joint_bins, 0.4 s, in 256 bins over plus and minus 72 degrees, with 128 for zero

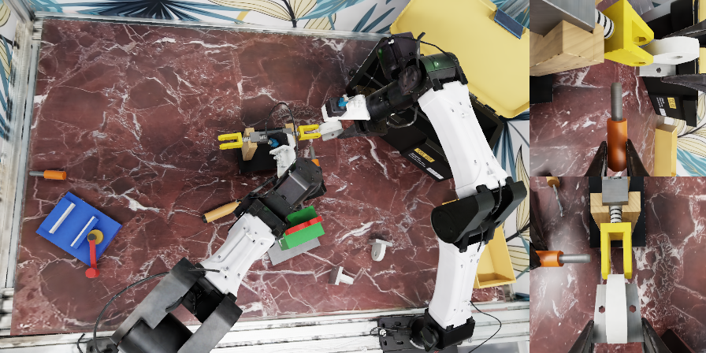R joints 14 140 139 -86 -26 -83, 449 -118 115, -8 44 -89, 99 13 -2, 40. L joints -44 107 60 12 6 -68, 350 -58 91, 50 -64 -59, 11 -62 77, 16. Camera 153 197 857, 23 -18 -96, -4 -98 17

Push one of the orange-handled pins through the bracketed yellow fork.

128 128 128 128 128 128 0 128 128 128 129 128 128 0
